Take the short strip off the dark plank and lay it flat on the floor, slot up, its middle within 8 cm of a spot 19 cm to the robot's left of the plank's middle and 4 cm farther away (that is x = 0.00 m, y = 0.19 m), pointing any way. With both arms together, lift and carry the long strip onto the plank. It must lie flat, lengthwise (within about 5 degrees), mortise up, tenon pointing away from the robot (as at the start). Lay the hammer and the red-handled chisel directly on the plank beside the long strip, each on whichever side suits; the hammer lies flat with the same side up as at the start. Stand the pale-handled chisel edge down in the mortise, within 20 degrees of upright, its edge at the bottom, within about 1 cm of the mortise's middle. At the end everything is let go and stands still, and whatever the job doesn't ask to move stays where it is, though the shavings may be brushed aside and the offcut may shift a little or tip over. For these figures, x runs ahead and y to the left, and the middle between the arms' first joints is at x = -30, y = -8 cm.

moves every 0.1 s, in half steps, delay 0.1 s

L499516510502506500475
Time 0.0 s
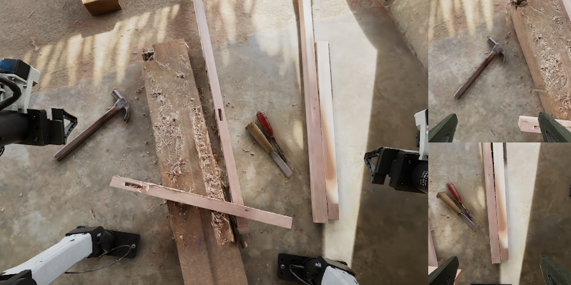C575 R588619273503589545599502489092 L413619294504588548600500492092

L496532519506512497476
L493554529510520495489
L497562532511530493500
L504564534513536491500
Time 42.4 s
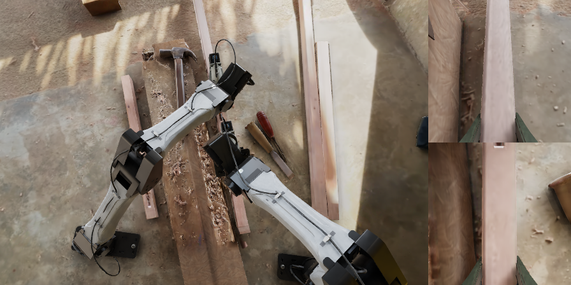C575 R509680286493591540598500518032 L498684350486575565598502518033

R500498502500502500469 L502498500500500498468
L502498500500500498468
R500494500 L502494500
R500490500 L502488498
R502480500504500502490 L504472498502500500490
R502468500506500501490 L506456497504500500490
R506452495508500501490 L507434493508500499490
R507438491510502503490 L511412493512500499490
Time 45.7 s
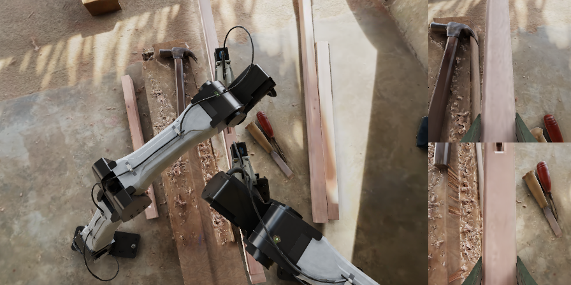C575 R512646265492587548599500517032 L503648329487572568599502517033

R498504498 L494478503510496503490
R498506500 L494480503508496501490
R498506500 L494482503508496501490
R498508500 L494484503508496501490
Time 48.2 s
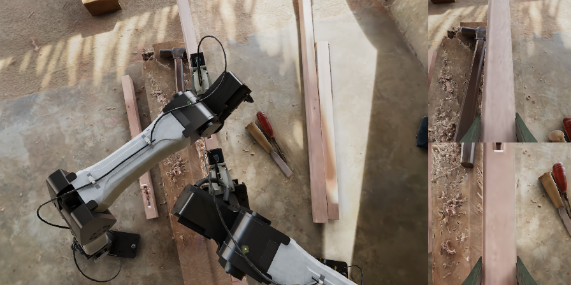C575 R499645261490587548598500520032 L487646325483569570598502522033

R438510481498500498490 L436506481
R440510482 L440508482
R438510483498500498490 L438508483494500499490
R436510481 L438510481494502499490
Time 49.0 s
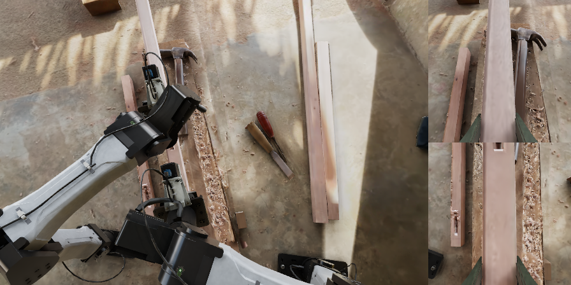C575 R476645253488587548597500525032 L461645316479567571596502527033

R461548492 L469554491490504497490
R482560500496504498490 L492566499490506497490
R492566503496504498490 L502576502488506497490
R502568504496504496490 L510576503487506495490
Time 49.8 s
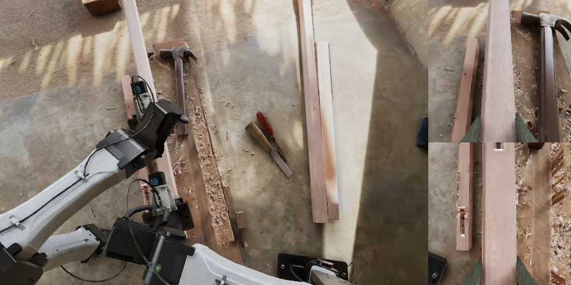C575 R470656251487587547597500526032 L454656314478567571596503528033

R511544505496504496490 L521556506487506493490
R510540503493504495490 L521552506485506494490
R510540501493504495490 L523554506485506496490
R510542501494504497490 L523558506485506494490
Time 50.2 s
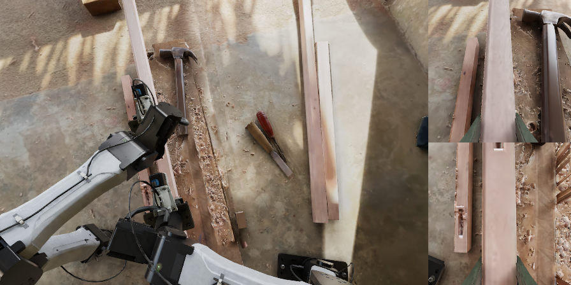C575 R470658251487587548596500526032 L454658314477566572596502528033

R510548501493504495490 L523562506485506494490
R510542501493504495490 L523558506485506496490
R510536501492504497490 L523552506483506496490
R510534501492504497490 L523550506483506496490
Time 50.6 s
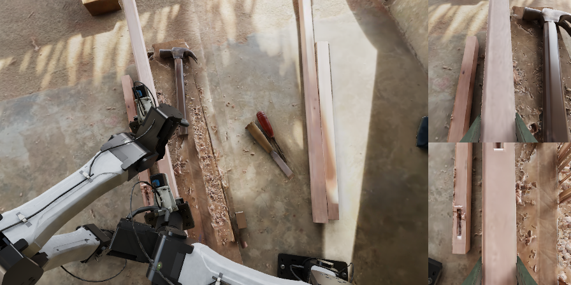C575 R470660251487586548596500526032 L454659314478566572596502528033

R510534501493504495490 L523550506485506496490
R512532501493504495490 L523548506485506494490
R510532501493504495490 L523548504485506494490
R510532501493504495490 L523548506485506496490
R510532501493504495490 L523548506485506496490
R510530501494504497490 L523548506485506496490
R510530501494504497490 L523548506485506496490
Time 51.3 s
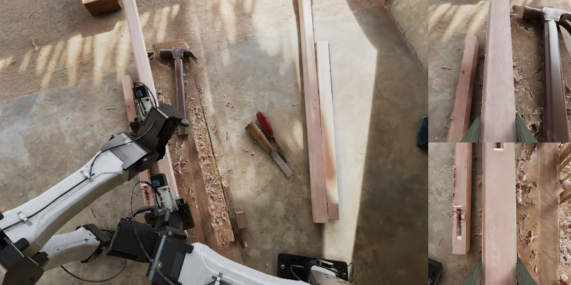C575 R470661252487587548597500526032 L454660314478566572596502528033

R510530501494504497490 L521544504485506496490
R510526503494504497490 L518540502485506496490
R510522501496502496490 L516532502487506495490
R508514501 L512522501491504495490
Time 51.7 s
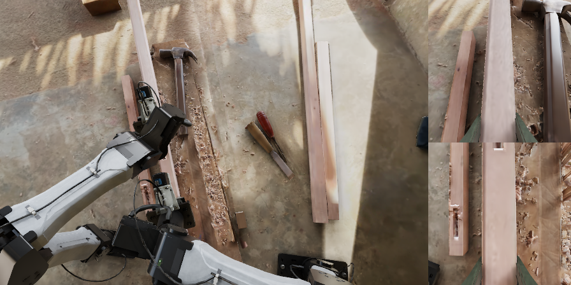C575 R470663252488587547597500525032 L455663315478568570596502528033

R508512499 L512520501491506495490
R506508497 L510518499492506497490
R506506495 L508516497492506497490
R504506496 L508516497492504497490
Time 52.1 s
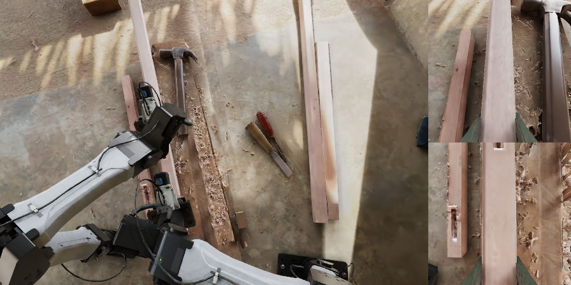C575 R470663252488587547597500524032 L456663315479568570596502527033

R504506498 L508516495492504497490
R504506498 L508516495492504497490
R504506498 L503516494492504497490
R504506498 L505516493492504497490
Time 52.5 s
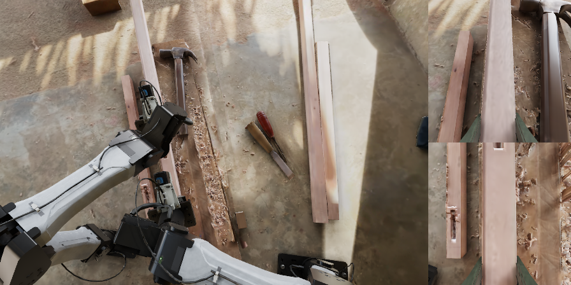C575 R471663253488587547597500524032 L456663316479568570596502527033

R504506498498500498539 L505514493494504497538
R504506496498500498539 L505514493494504497538
R502502498498500498530 L503514492494504499529
R494480505503504506500 L493512495
R493470509505506510500 L487510495499498506500
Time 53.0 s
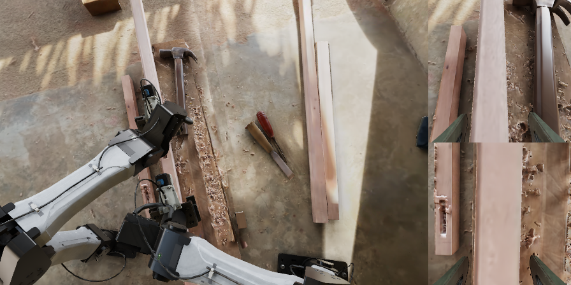C575 R472668251492590543596496527069 L459664315484571569597498524069

R491470509505506510500 L487508495499498506500
R491472509505506510500 L487508495499498506500
R491464509505506510500 L488504497501496506500
R493460507505504508500 L488500497501496506500
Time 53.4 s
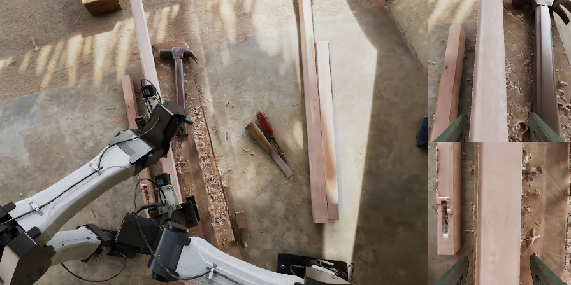C575 R471667251491590543596497526069 L459664315484571569597499524069

R493446509505502506500 L490490499501496506500
R491436509505502506500 L492480501
R498424518505502506500 L497464506
R511424525 L503448514
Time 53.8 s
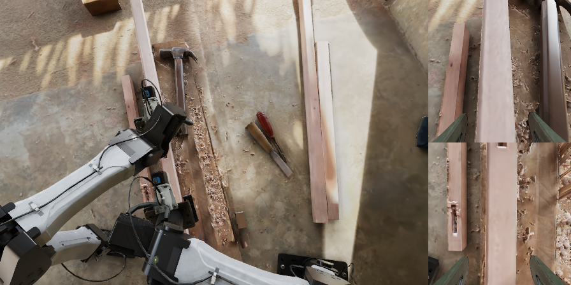C575 R471658251490589544597498526069 L457664314481572567597503524069

R533444543502498502500 L501446514506498497500
R552460557500496502500 L499448510
R565470561498492500500 L495452509504500498500
R550482539496492498500 L497458506
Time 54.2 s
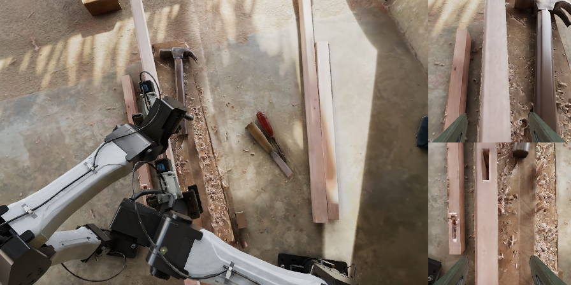C575 R477650260490589545597499523069 L457659315481573566597504524069

R550500533494488497500 L490454501504504496500
R554514534492488497500 L483450492500508496500
R565518543492488497500 L478440486497510494500
R552510533494488499500 L487442491501508492500
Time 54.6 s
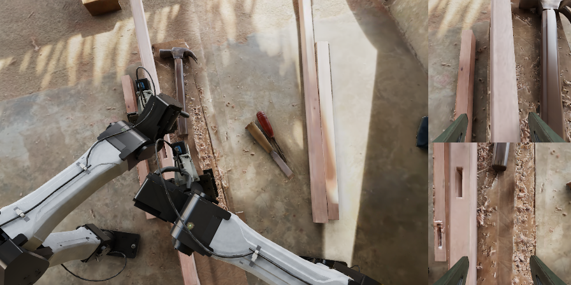C575 R484651267490590543597499525069 L454657313480574564597506523069

R550512531494486499500 L487444489499512490500
R554516532494486499500 L480448482495514490500
R565522541492486497500 L471446477493516491500
R552516531492488497500 L484448486497514490500
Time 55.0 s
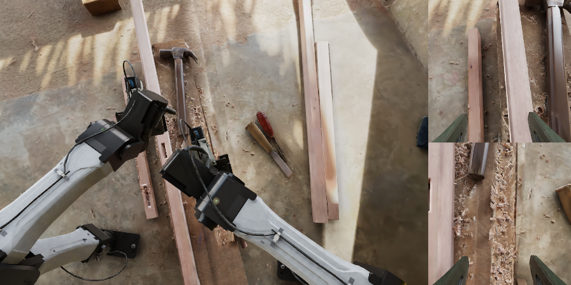C575 R494652275490591541596499526069 L449653310483578560598507519069

R547518529492486499500 L486450483497516490500
R548520533494486501500 L482454480493518493500
R561526540492486499500 L473452475493518493500
R547520527494488499500 L484452484499516490500
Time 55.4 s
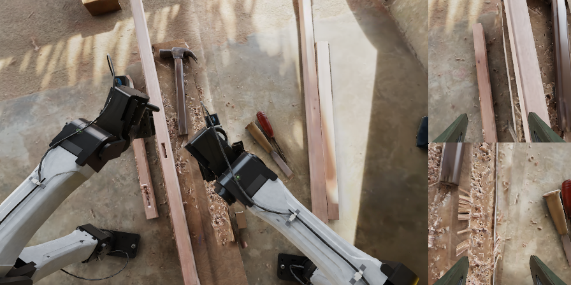C575 R504656284490592538596498528069 L443649306487583554599508512069

R545520527494486501500 L486454483497518490500
R548524531492484501500 L482456478493518491500
R559528540492486501500 L475454474493518493500
R543526528494486501500 L486456483499516490500
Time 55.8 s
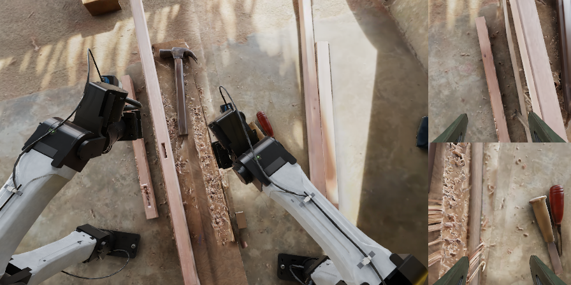C575 R512657290490593537595499530069 L438646303491586550600507506069

R541534526492486499500 L486456481499518490500
R543542530488484499500 L482458478495520492500
R555548542488486499500 L475456474493520493500
R542546532488488499500 L488458483499518492500
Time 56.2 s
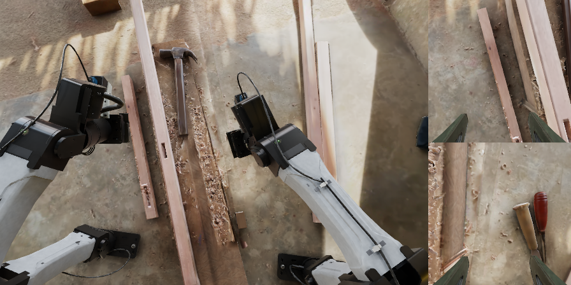C575 R523660298490593534595498532069 L432643299494590543600507499069

R536540534492486499500 L488460481499518492500
R536536540492486501500 L483460476497520492500
R544536552494486503500 L475458474497520492500
R535530545494488503500 L486458481501518492500
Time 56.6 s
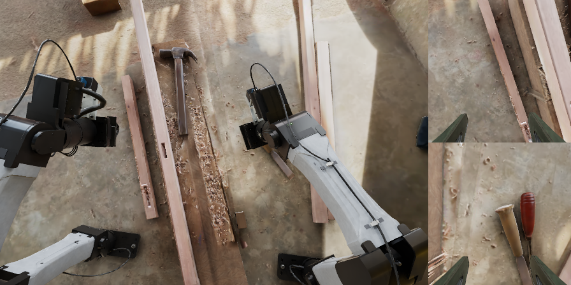C575 R532666304491595530594498534069 L427640295498593537600505493069

R526524537496486504500 L490462485501518492500
R518522532496486504500 L494466485501516492500
R519522530496488504500 L493470487501514492500
R517522526496490504500 L497472488501512494500
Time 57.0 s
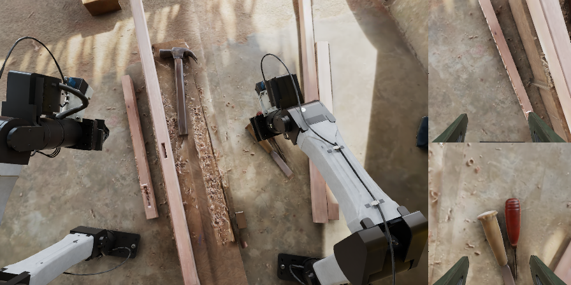C575 R538668309491595529593498537069 L423638292501594533599503487069

R512520523496492504500 L499474490503510494500
R508518519496492504500 L501476494503508494500
R506516517496494504500 L499478494503508494500
R505516513496494504500 L502478496503506494500
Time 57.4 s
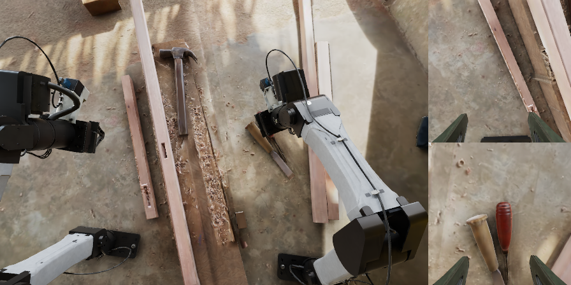C575 R540669312490595528592498539069 L422636291503595531599503484069

R505518513496494504500 L502480496503506494500
R505518513494494505500 L502482496501506494500
R503518512494494505500 L502484496501506494500
R501516506496494504500 L506484499504504496500
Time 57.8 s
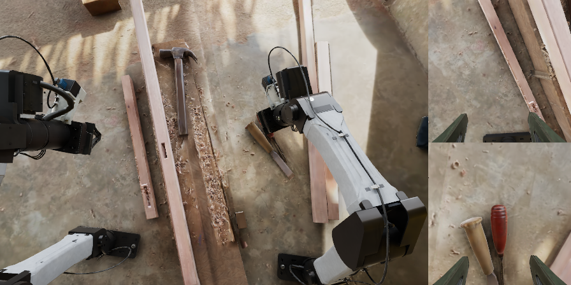C575 R542670314490596528592498539069 L421635290504595530598502482069

R496514502496496504500 L508486501504504496500
R494512501496496504500 L508486501504502496500
R494512501496496504500 L508488501504502496500
R494512501496496504500 L508488501503502494500
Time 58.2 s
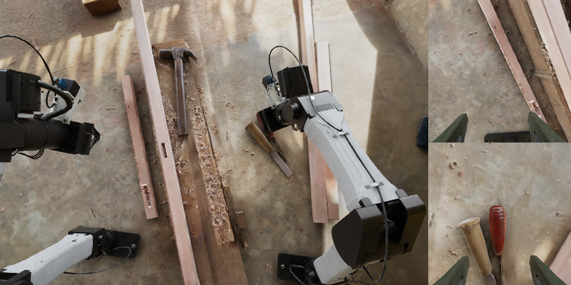C575 R542670314490596528592498540069 L421635290504595530598502481069

R496512500 L508490499504502496500
R498508502 L506492499
L502494498
L502496498
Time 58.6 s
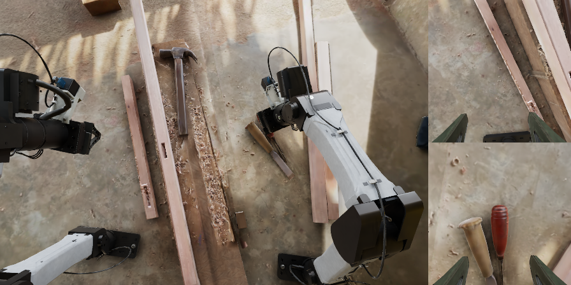C575 R542672314488596526591500541069 L421634290506595531598500480069

hold
hold
hold
hold
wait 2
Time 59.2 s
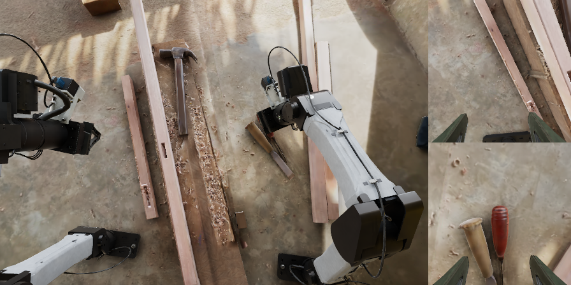C575 R542672314488596526591500541069 L422634290506595532598500480069

hold
hold
R500512502500500500473
R498522504500500500472
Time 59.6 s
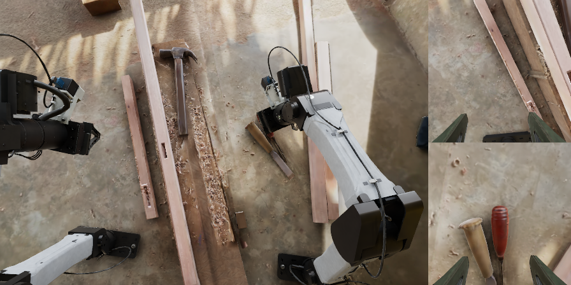C575 R542672315488596526591500541062 L422634290506595532598500480069

R498548504498500500487
R498566498
R501564486492498499500
R502564480490498497500
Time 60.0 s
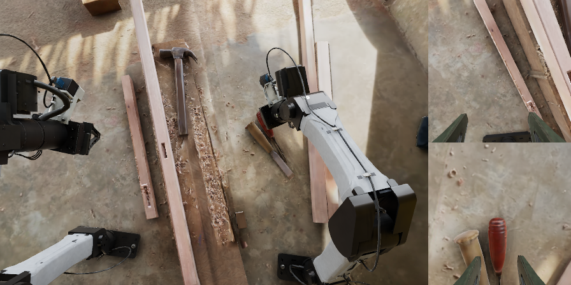C575 R541678318487595529591500541042 L422634290506595532598500480069

R500554484492498499500
R500552484492498499500
R502546480492498499500
R502542478492500499500
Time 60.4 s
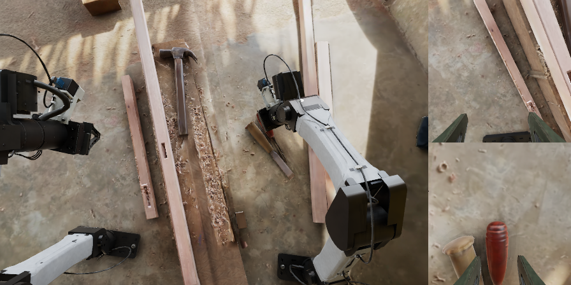C575 R541683319487595529591500542042 L422634290506595532598500480069

R502538480492500499500
R502538480492500499500
R502540480492500499500
R502540478492500499500
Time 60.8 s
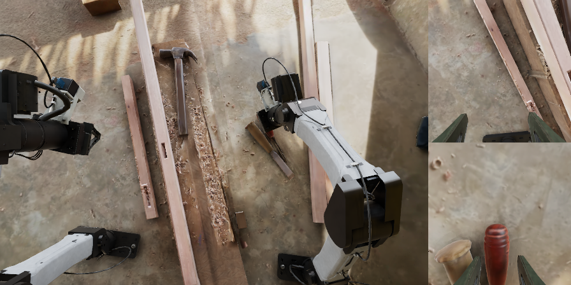C575 R541686319487595529591500542042 L422634290506595532598500480069

R502540478492500499500
R504534477492500499500
R504528477492500499500
R502524478492500499500
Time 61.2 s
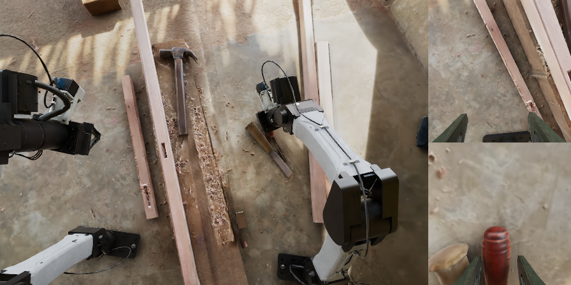C575 R541688319487595529591500542042 L422634290506595532598500480069

R502522480492500499500
R502522480492500499500
R502518482494500499500
R501510488
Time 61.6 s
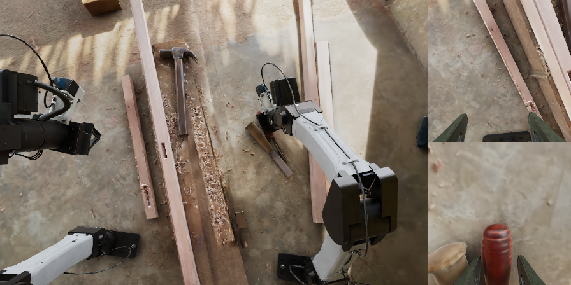C575 R541690318487595527591500542042 L422634290506595532598500480069

R499504494
hold
hold
R498498498500500500460
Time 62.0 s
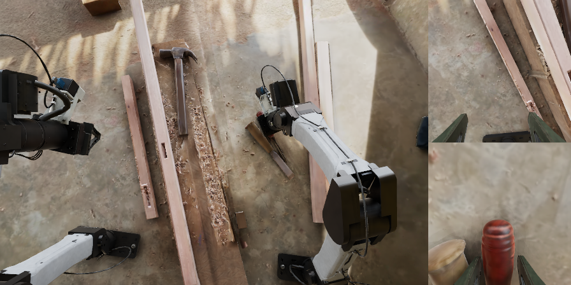C575 R541691317488596526591500542042 L422634290506595532598500480069

R498498500500500500460
R500498500500500500470
R500498500500500500470
R500498500500500500470
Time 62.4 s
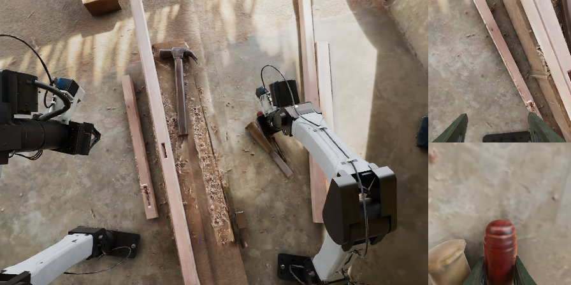C575 R541691317488596526591500542031 L422634290506595532598500480069

R498488502
R498480502
R499456508
R496430517
R481402514508502501490
R469380509514504502490
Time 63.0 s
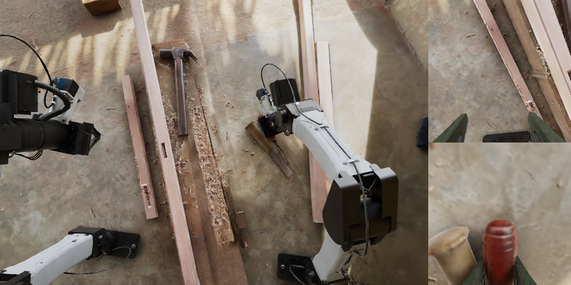C575 R542688314489597519591502542031 L422634290506595532598500480069

R449374477516506502490
R427358458523510504490
R425366454523512504490
R440396446516514502490
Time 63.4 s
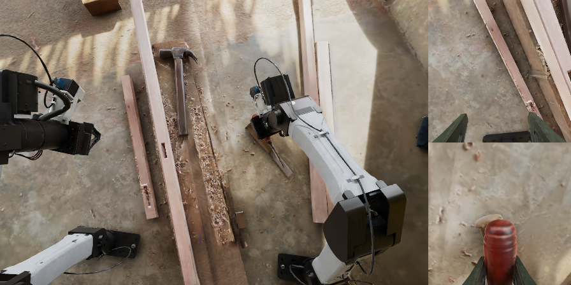C575 R533675308488597520591503541031 L422634290506595532598500480069

R456428446512516499490
R476450462510516497490
R474446461510514499490
R467440457512514499490
